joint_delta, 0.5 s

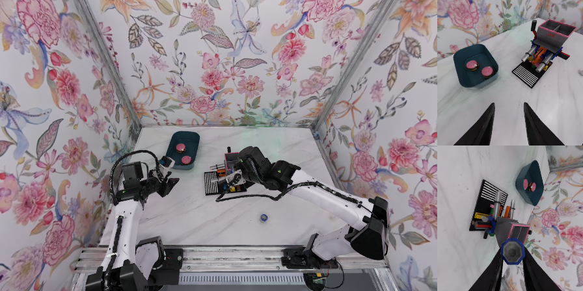R joints 52 85 76 -40 13 -76, 277 -10 234, 57 37 -73, 62 39 68, 29. L joints 14 55 40 -33 41 37, 271 256 186, 64 -52 -57, -63 -78 0, 47. Camera -124 71 882, 63 -1 -77, 0 -100 1

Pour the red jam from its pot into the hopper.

R520539447549343671471
